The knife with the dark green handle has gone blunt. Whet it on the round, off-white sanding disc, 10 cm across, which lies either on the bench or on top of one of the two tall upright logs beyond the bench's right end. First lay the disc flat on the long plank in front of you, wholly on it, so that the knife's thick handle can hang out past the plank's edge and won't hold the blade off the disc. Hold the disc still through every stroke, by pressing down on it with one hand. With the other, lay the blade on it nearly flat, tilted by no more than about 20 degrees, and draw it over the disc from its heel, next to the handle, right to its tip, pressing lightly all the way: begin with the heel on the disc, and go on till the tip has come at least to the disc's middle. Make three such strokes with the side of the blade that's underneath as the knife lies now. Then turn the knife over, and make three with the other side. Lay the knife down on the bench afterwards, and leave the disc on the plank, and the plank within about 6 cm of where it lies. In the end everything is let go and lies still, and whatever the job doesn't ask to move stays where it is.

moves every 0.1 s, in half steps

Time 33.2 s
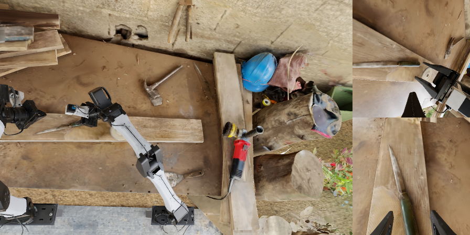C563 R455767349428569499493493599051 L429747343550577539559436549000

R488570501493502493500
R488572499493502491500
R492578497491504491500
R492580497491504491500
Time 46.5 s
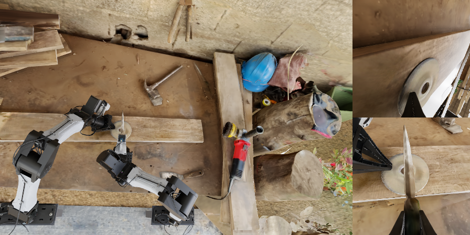C563 R510776325503563578600495500020 L499783348568573507573432504000

R491548539496496500490 L483556489489498513500
R502564502487494493490 L483556489489498513500
R512574473477492488490 L481556490489498513500
R519574460473492486490 L483556489489498513500
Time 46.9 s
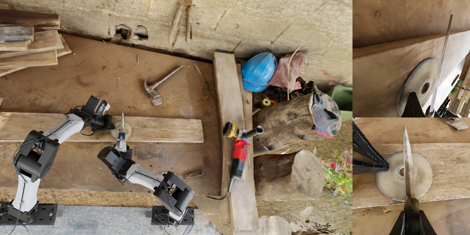C563 R510781328504565576600494501020 L499783348568573507573432504000

R532568445473494484490 L483556489489498513500
R534562433475496484490 L483556489489498513500
R528540429483500489490 L481556490489498513500
R526526428488502495490 L481556490489498513500
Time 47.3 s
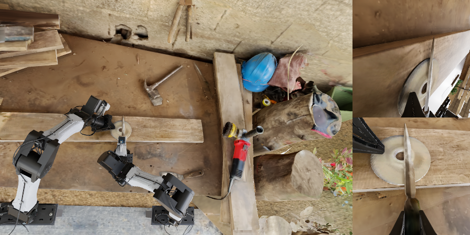C563 R511784322505568573600491502020 L499783348568573507573432504000

R527522421490504495490 L483556489489498513500
R530518423492506497490 L483556489489498513500
R529516421492506497490 L483556489489498513500
R532516423494506497490 L483556489489498513500
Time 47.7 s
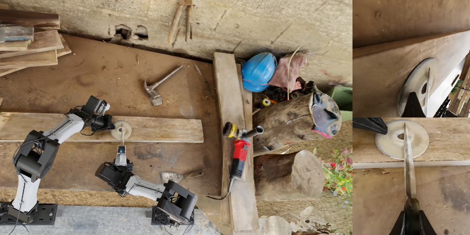C563 R512784310503570572600493502020 L499783348568573507573432504000

R534514425494506495490 L481556490489498513500
R536514427496508494490 L481556490489498513500
R534512433495506492490 L483556489489498513500
R535512439495506492490 L481556490489498513500
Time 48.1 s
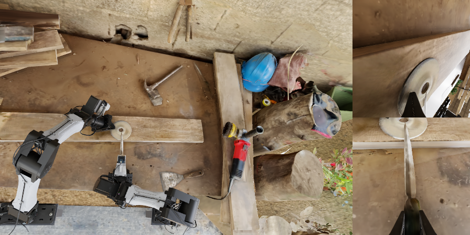C563 R512783299502571570600495503020 L499783348568573507573432504000

R532510453497506492490 L483556489489498513500
R531508465501504490490 L483556489489498513500
R510484497512502495490 L483556489489498513500
R490462523522500500490 L481556490489498513500
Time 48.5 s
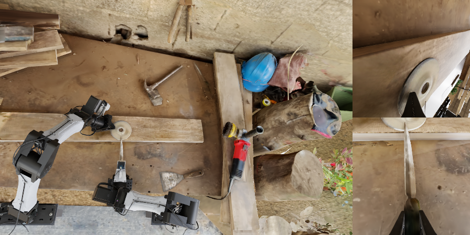C563 R512782294502570571600495502020 L499783348568573507573432504000

R485460555518496498490 L483556489489498513500
R481466580512494497490 L483556489489498513500
R488478591505492492490 L483556489489498513500
R490488595503492492490 L481556490489498513500
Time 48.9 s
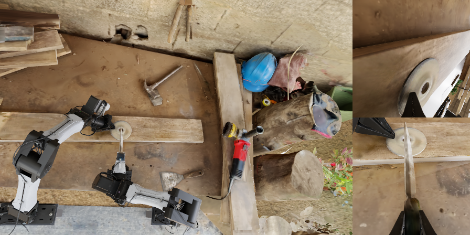C563 R510776306501566575600496502020 L499783348568573507573432504000

R483498588499490494490 L481556490489498513500
R481508582498490496490 L483556489489498513500
R481522584498492496490 L483556489489498513500
R483534584496494496490 L481556490489498513500
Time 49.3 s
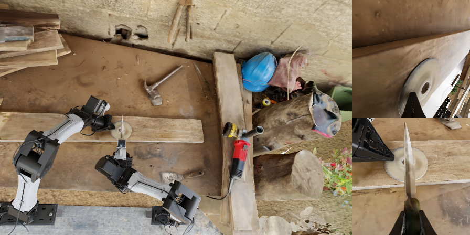C563 R510775320502564576600495501020 L499783348568573507573432504000

R484536578496494498490 L481556490489498513500
R489544557496496498490 L483556489489498513500
R491550539496496498490 L483556489489498513500
R502564502485494493490 L483556489489498513500
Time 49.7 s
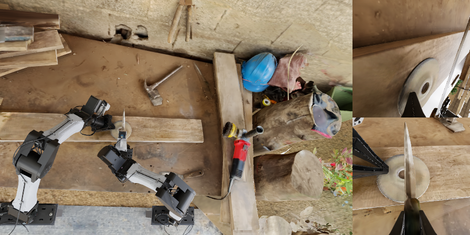C563 R510779329505565576600494499020 L499783348568573507573432504000

R514576475477492488490 L481556490489498513500
R519572462473492486490 L481556490489498513500
R530566445473494484490 L483556489489498513500
R536560433475496484490 L483556489489498513500
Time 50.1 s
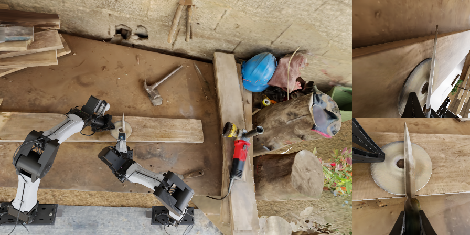C563 R511784326505569572600491502020 L499783348568573507573432504000

R530542427483500489490 L483556489489498513500
R526526426488502495490 L483556489489498513500
R526522422490504495490 L483556489489498513500
R527518421492506497490 L481556490489498513500
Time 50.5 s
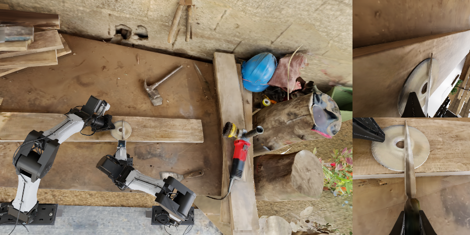C563 R512784316505571570600491502020 L499783348568573507573432504000

R529516421492506497490 L481556490489498513500
R532514423494506497490 L483556489489498513500
R534514425494506495490 L483556489489498513500
R534512425494508495490 L483556489489498513500
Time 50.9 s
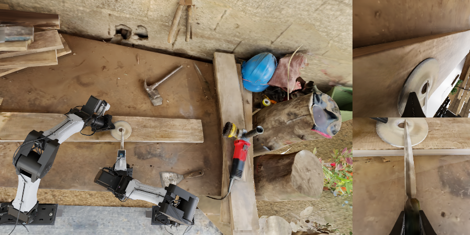C563 R512784306503572569600493503020 L499783348568573507573432504000

R534512433495508492490 L481556490489498513500
R535512437495506492490 L483556489489498513500
R532510453499506492490 L483556489489498513500
R531506465501504490490 L481556490489498513500
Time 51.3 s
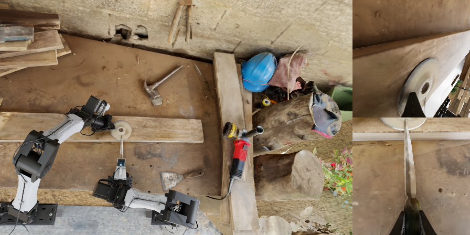C563 R512783295502573568600495502020 L499783348568573507573432504000

R521482490511504491490 L481556490489498513500
R513460511519502490490 L483556489489498513500
R514432525517502491490 L483556489489498513500
R513410531509502491490 L481556490489498513500
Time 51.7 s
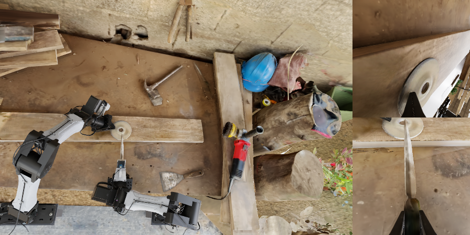C563 R512777295503570572600495502020 L499783348568573507573432504000

R511414531518502496490 L481556490489498513500
R512430529528502500490 L483556489489498513500
R517468517524500494490 L481556490489498513500
R517492511517500491490 L483556489489498513500
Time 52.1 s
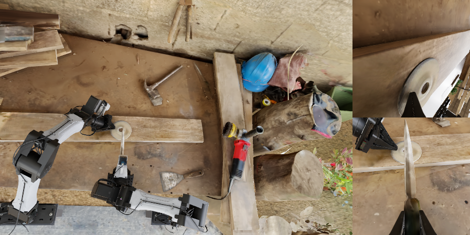C563 R511765299500562578600500500020 L499783348568573507573432504000

R514504505509500489490 L483556489489498513500
R514508503505500490490 L481556490489498513500
R512510503503500492490 L481556490489498513500
R512510503503498492490 L481556490489498513500
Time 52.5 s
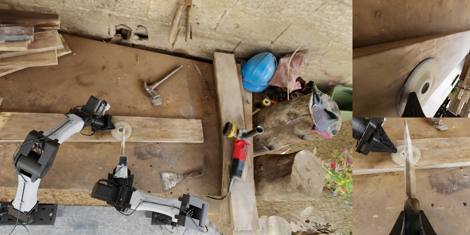C563 R511765299501560580600499500020 L499783348568573507573432504000

R510510501503498492490 L483556489489498513500
R508506501501500494490 L483556489489498513500
L481556490489498513500
L481556490489498513500
